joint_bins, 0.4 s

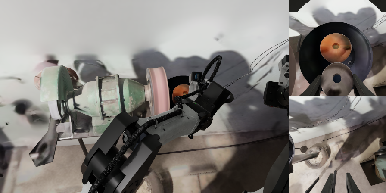R joints -40 82 62 -37 -10 -14, 297 -433 163, 52 -22 -82, -40 -92 -1, 21. L joints -57 129 97 -20 -31 -32, 377 -206 88, 72 -17 -67, -24 -97 -1, 53. Camera -74 43 765, 60 -12 -79, -20 -98 0

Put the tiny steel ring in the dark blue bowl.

128 128 128 128 128 128 57 128 128 128 128 128 128 35
